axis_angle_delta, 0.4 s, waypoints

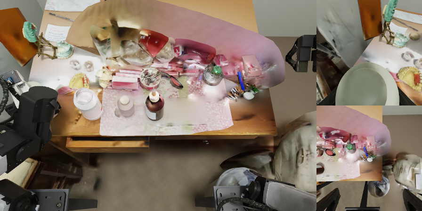R 270 -360 324, 48 -2 -87, -2 -100 1, 93. L 283 302 117, 75 42 -51, 49 -87 -1, 71. Camera 1 -25 720, 38 -3 -92, -2 -100 3

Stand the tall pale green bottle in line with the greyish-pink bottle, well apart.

right position: 0.0 0.0 0.0
left position: -0.1 0.1 0.0; rotation: 0.16 0.03 0.99 0.3; gripper: 3.6
